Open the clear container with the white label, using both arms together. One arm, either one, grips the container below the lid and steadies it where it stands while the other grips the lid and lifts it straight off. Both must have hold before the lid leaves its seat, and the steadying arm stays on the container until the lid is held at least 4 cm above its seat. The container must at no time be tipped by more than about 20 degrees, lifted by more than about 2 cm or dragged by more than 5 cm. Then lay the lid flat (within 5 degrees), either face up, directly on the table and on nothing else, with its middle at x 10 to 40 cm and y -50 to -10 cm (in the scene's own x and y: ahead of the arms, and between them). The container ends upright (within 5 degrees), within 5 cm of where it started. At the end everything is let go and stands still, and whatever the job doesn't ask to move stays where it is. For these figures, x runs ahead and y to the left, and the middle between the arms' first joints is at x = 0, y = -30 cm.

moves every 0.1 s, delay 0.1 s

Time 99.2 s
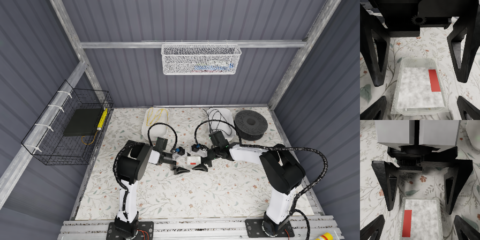C551 R513716351421561500501502600093 L512722351595532494494497400094

R503506502502502498500 L498507501500497503500
R503506503502502497500 L499506501500497503500
R503506503502502497500 L499505501500498503500
R503506503502502498500 L500503501
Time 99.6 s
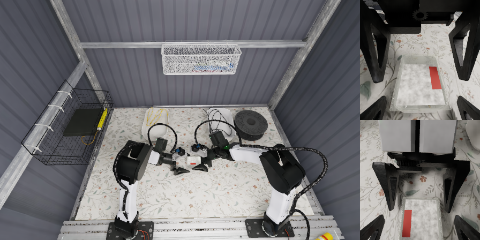C551 R513716351421561500502502600093 L512723352594534495496497400094

R503506502502502498500
R503506502502502497500
R503505502502502498500
R503505503502502498500
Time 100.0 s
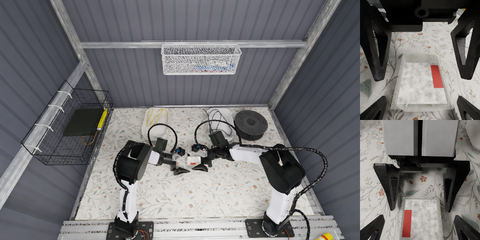C551 R513716351421561500502502600093 L511723352594534496497497400094

R503505503502502498500
R503505503502502498500
R503506502502502497500
R503505502502502498500
R503505502502502498500
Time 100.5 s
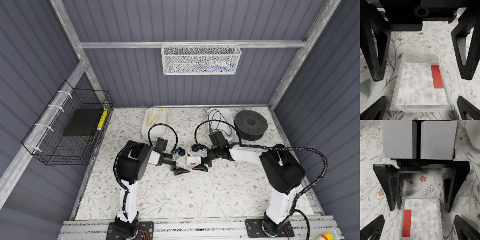C551 R514716351421562500502502600093 L512724352594535496497497400094

R502505502502502498500
R502504502502502498500
R502504502502502498500
R502504502
R502504502502502498460 L500499500501500499460
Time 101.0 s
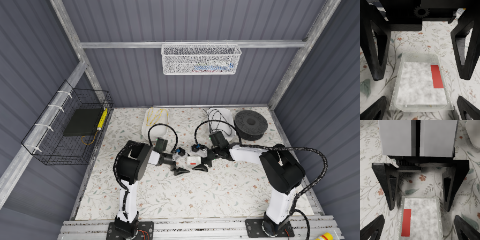C551 R514716351422562500502502600093 L512724352594535496497497400094

R502504502501502498460 L500499500501500499460
R502503502501502499460 L500499500501500500460
R502503501501502499475 L500499500501500500474
R502503502501502499476 L500499500500500499479
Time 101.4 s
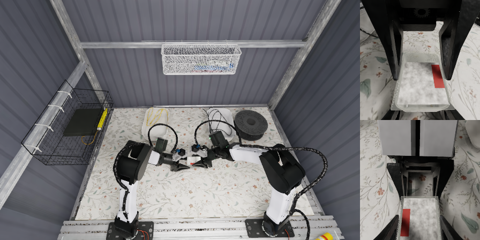C551 R514716351422562500502502600053 L512724352594535496497497400050

R502503502501502499477 L500499500501500499480
R502503502501502499477 L500499500501500499480
R502503502
R502503502
R502503502
R502503502
R502503502 L497507498498499503490
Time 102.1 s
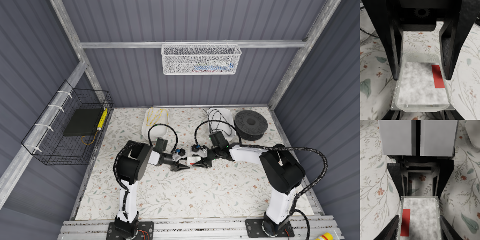C551 R514716351422562500502502600053 L512724352594535496497497400050

R502503502 L494516495495497506490
R502504502 L492525493493496509490
R502503502 L489533490490495512490
R502503502 L486541488488494515490
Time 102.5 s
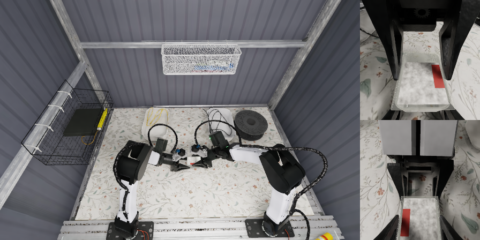C551 R514716351421562501502502600053 L512724352594535496497497400050

R502503502 L484547486486493517490
R502503502 L483549485485493518490
R502502502503502499490 L484549484484493518490
R501501502506502499490 L484548483483493517490
R501498502509502499490 L484547482482493517490
R501496503512501499490 L484547482481493517490
R500493504515501499490 L484547481479492517490
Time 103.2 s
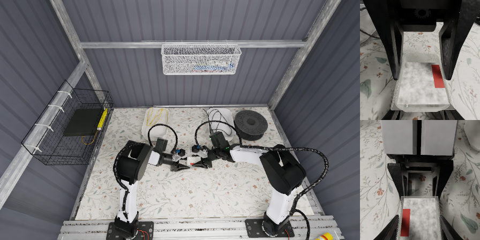C551 R514716351421561503503499600053 L512724352594534496496499400050

R499490505517501500490 L484547480477492517490
R499488506519500500490 L484547480476491517490
R498485507520500501490 L484547480474491517490
R497483508520499501490 L484547480473490517490
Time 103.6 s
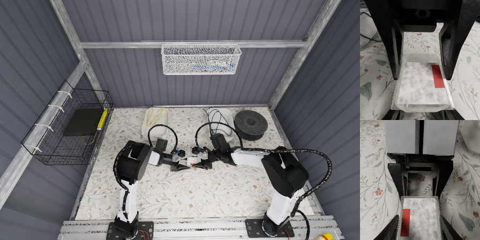C551 R514716350421561508505493600053 L512723352594534496495504400050

R497481509520499501490 L483547480472490518490
R496482510519499501490 L483547481471489518490
R496482510518498501490 L483548481470489518490
R496482510517498501490 L483548481470489518490
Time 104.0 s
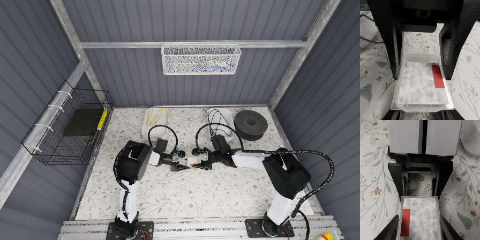C551 R514716350421560511505489599053 L512723351594534496494506400050

R496482510516498501490 L483548481470489518490
R496482510516498501490 L483547481470489518490
R496482510516498501490 L483548481470489518490
R496482510516498501490 L483548481470489518490
R496482510516498501490 L483547481470489518490
R496483510515498502490 L483547481470489518490
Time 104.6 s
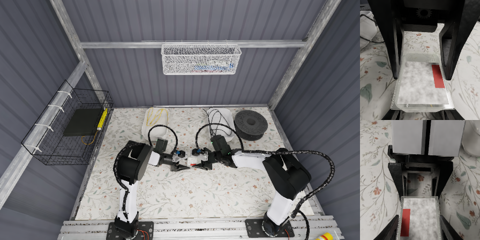C551 R514716350422561512505487599053 L512723351594534496494506400050

R496483510514498502490 L483548481470489518490
R496484510512498503490 L482548481470489518490
R496484510511498503490 L482548481470489518490
R496484510510498503490 L483547481470489518490
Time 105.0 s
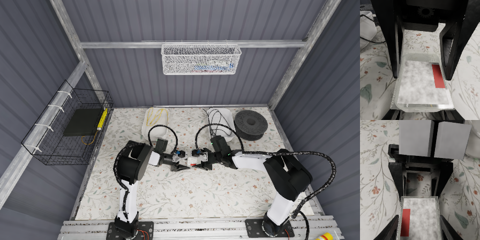C551 R514716350422561514505484599053 L512723351594534496494505400050

R496484510510498503490 L483548480470489518490
R496485509508499503490 L483547480472490518490
R497488508503500504490 L483547480477492517490
R498489508501502504490 L483546480479493517490
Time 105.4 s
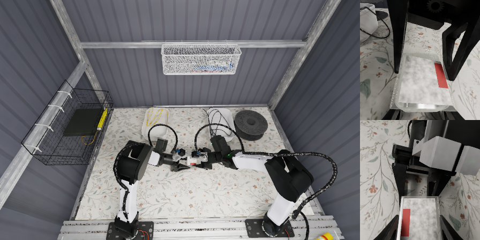C551 R514714351422561516501475597053 L512724352594534497498496400050

R498490508500502504490 L483546480480493517490
R498490508499502504490 L483546480480493517490
R498490507499502504490 L483546480480494517490
R498490507499503504490 L483546480480494517490
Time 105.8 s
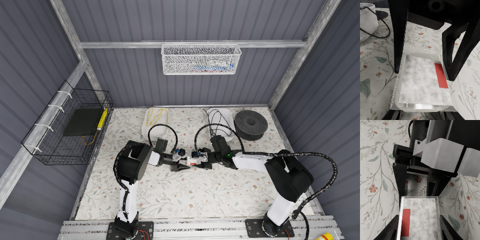C551 R514714351422561516500474597053 L512724352594534497498496400050

R498490508499503504490 L483546480480493517490
R499490508499503504490 L483546480480493517490
R499490507499503504490 L483546480480493517490
R498490507499503504490 L483546480480494517490
R499487507497503504490 L483546480480494517490
R500485507495503504490 L483546480480494517490
R502480507492503503490 L483546480480493517490
R503476505489503503490 L483546480480493517490
R503474504486503503490 L483546480480493517490
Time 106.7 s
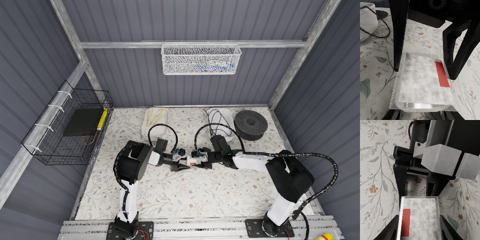C551 R513710352422560517500473596053 L512724352594534496498496400050

R507482498481502501490 L483546480480494517490
R510490492476502499490 L485542482483494515490
R511494488474501499490 L487537484485495513490
R513492487474501499490 L488532486487496512490
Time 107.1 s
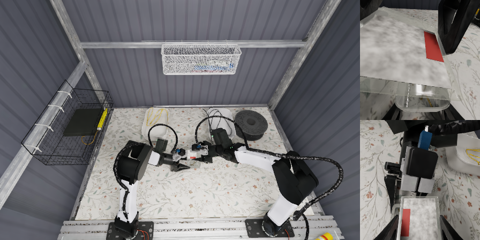C551 R514704355422560516501477597053 L512724352594534496498496400050

R515490486474501499490 L490528487489497510490
R520490485476502500490 L491523489490497509490
R525491484478501500490 L493519492492498507490
R534494482481501501490 L494515494494498506490
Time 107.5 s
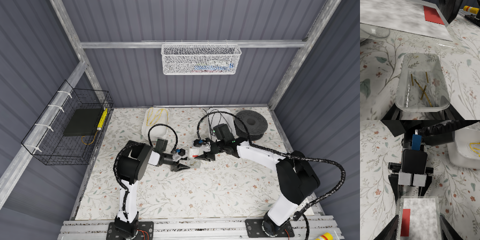C551 R518701354423563511503487599053 L512724352594534496498496400050

R540496482483500501490 L495510495496499504490
R544502480485500502490 L495511495496499504490
R546512476485499502490 L495511495496499505490
R536517475484498502490 L495511495495499505490
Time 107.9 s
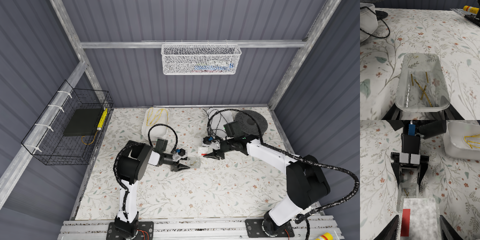C551 R531699354424564512505487599053 L512724352594534496497496400050

R531523476484498503490 L495511495495499505490
R529527477485498504490 L495511495495499505490
R524525477485498504490 L495511495495499505490
R517530480485499505490 L495511495495498505490
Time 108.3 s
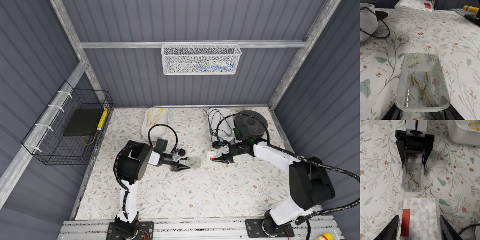C551 R541706352425566510504489599053 L512724352594534496497497400050

R509533482486499505490 L495511495495498505490
R507537483485500505490 L495511495495498505490
R505535486485501505490 L495511495495498505490
R502528489486501506490 L495511495495498505490
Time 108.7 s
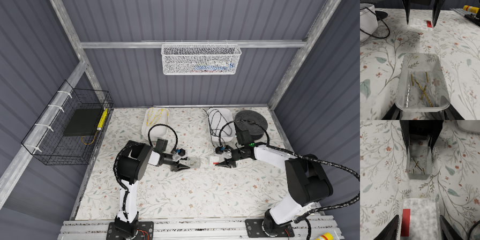C551 R544715350426567508502490599053 L512724352594534496497497400050

R500523489487501506490 L495511495495499505490
R500520488486501506490 L495511495495499504490
R500518487486502506490 L496510496495499504490
R500516486485502506490 L496510496495498504490
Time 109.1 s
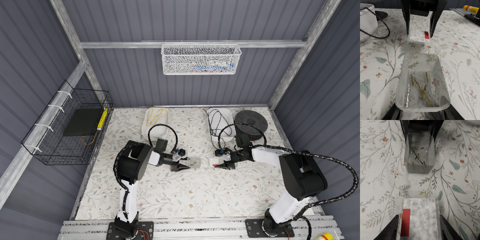C551 R544719351426566509501488599053 L512724352594534496497497400050

R501516485484502506490 L496510496495499504490
R501516485484502506490 L496510496495498504490
R501516485484502506490 L495510495495498504490
R501516484484502505490 L495510496495498504490
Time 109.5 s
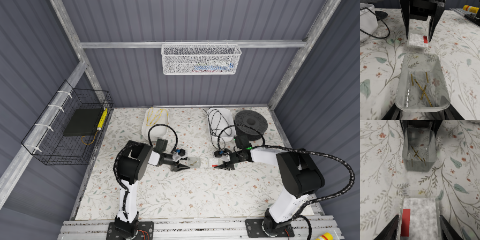C551 R544722351425566509501487599053 L512724352594534496497497400050

R501513484484502505490 L495511495495498504490
R501510484484502505490 L496511495495499504490
R501509484483502505490 L496511495495499504490
R502509483483502505490 L496510495495498504490
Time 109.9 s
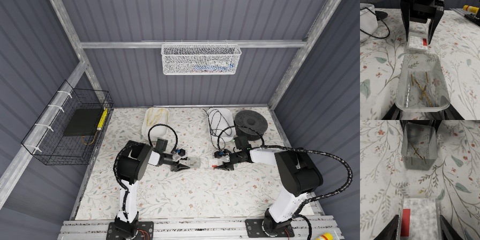C551 R544724352425565510501486599053 L512724352594534496497497400050

R502509483483502505490 L495511495495498504490
R502509483483502505490 L495511495495498504490
R502509483483502505490 L495511495495498504490
R502509483483502505490 L495511495495498504490
R502509483483503505490 L496510495495499504490
R502509483483503505490 L496511495495499504490
R502509483483502505490 L496511495495498504490
R502508483482502505490 L495511495495498504490
R501508484482502505490 L495510495495498504490
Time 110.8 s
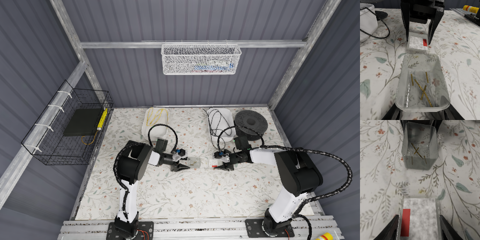C551 R544724352425565510500486599053 L512724352594534496497497400050

R501508483482503505490 L495511495495498504490
R501508484482503505490 L496511495495498504490
R501507484483502505490 L496511495495499504490
R501507484483502505490 L495511495495498504490
R502507484483503505490 L495510495495498504490
R501507483483503505490 L495511495495498504490
R501507484483502505490 L496511495495499504490
R502507483482502505490 L496511495495499504490
R502507483482502505490 L495510495495498504490
R501507483482503505490 L495511495495498505490
R502507483482503505490 L495511495495498505490
R502507483482502505490 L495510495495498504490
R501505488487502504531 L496507497496499503540
R500503492492501502531 L498503498498499502540
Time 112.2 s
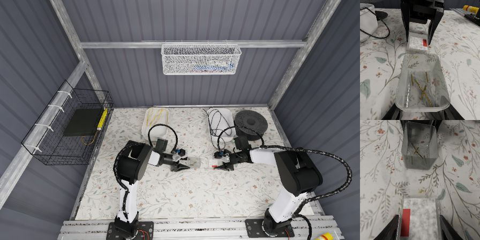C551 R544724352425565510500485599059 L512724351594535496497497400060

R500503492492501502524 L499498500500500501532
R503506489489502501500 L501494502500500499506
R504502489489502501500 L498493502
R504498489488502501500 L495492502
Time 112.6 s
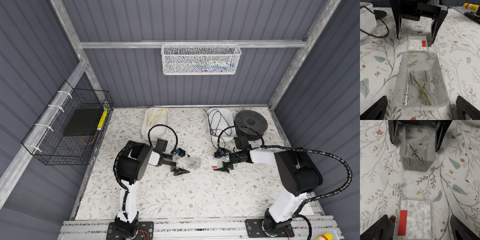C551 R543723353424564511500482598083 L512724351594535496497498400091

R504490489488503501500 L488490502
R505482489487503502500 L483488501
R510472490487503502500 L476482502
R513470490487503502500 L475478503
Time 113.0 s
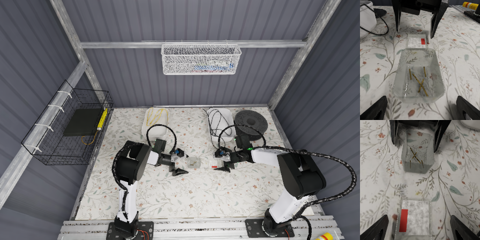C551 R544718353424564512499480598083 L507724351593537497498497400092

R513478487485503502500 L482477502500502497500
R514485484484502502500 L484472503502503496500
R514488482482502502500 L484466503504503495500
R513488483483502503500 L484462504505503494500
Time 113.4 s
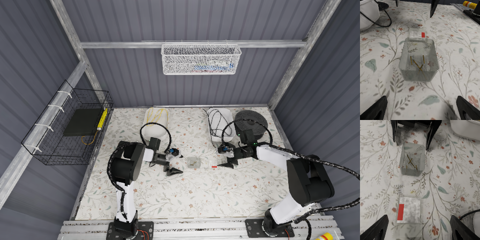C551 R547711353426566513499479598083 L501723350592540496499492400092

R511486485484502504500 L486461505505503493500
R506491485485502504500 L491464504505503493500
R503495485485502505500 L494468502504503493500
R501497485485502505500 L497472502504502493500
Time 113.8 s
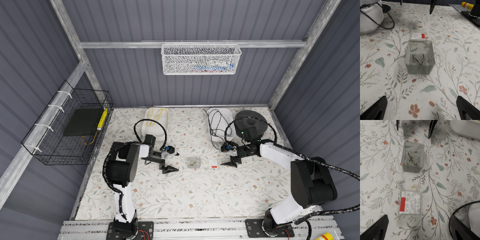C551 R550708353426567513499480598083 L496719351591540496498493400092

R501497486485503505500 L500473505505502493500
R501497487485503505500 L502474506505502492500
R501496488486503506500 L502474508506501492500
R501497488486503506500 L502475509506501492500
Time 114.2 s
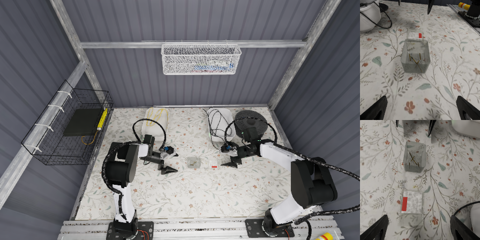C551 R550708353427567512498481598083 L495718350591540494497492400092

R501497488486503506500 L502475509506501492500
R500497488486503506500 L502475509506501492500
R500496488486503506500 L502475509506501492500
R500496488486503506500 L502475510506501492500
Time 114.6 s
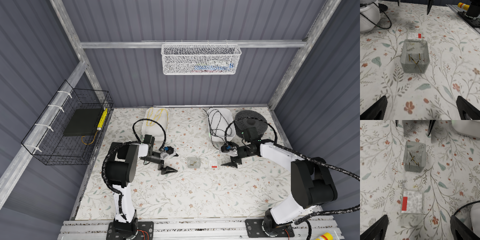C551 R550708353427567512498481598083 L495718349591540494497492400092

R500497488486502506500 L502475510506500492500
R500497488486502506500 L502475510506500492500
R500497488486503506500 L502476509506500492500
R500496488486503506500 L502476509505500492500
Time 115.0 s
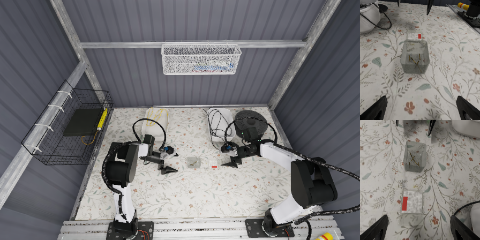C551 R550708353427567512498481598083 L495718349591540494497492400092

R500496488486503506500 L502476509505500492500
R500496488486503506500 L502476509505500493500
R500497488486503506500 L502476509505500493500
R500497488486503506500 L502476509505500493500
R500497489487503505500 L502476509505500493500
R499497489487502505500 L502476509505500493500
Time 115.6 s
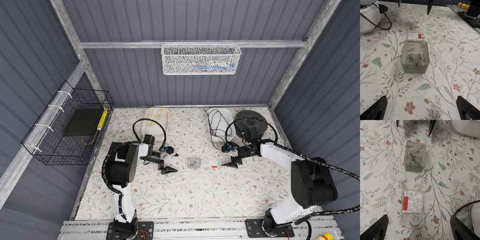C551 R550708352426567511499482598083 L495718350592540494497493400092

R499497489487502505500 L502478509505500493500
R499497490488502505500 L501485506503500495500
R499497490488502505500 L501493502501500497500
R499498490488502505500 L501497501
